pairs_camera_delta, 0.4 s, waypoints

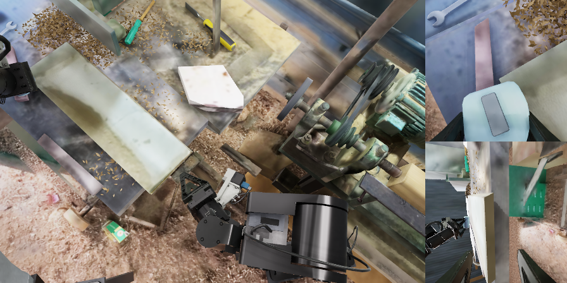R -61 98 716, -55 -62 56, 18 56 81, 52. L -484 -148 742, -24 -20 95, 94 -29 18, 64. Camera 729, 9 -35 -93

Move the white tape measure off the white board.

R: position x=-13 y=+2 z=+5 rotation rx=+0.9 ry=-2.5 rz=+5.5 grip=-1 | L: position x=-1 y=+2 z=-23 rotation rx=+2.0 ry=-1.8 rz=-1.8 grip=-10
